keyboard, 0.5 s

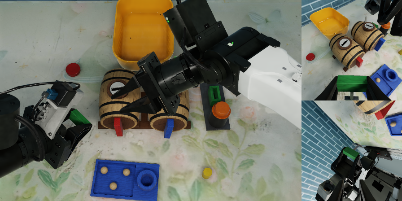R -53 497 258, -84 51 -17, 48 59 -65, 26. L -140 547 242, 54 58 62, 74 3 -67, 43. Camera 730, 0 89 46, 100 0 0

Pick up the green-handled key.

R> a2 f5 w1 k5 j1 x5 L> d28 r48 s21 i30 e16 l2 x43
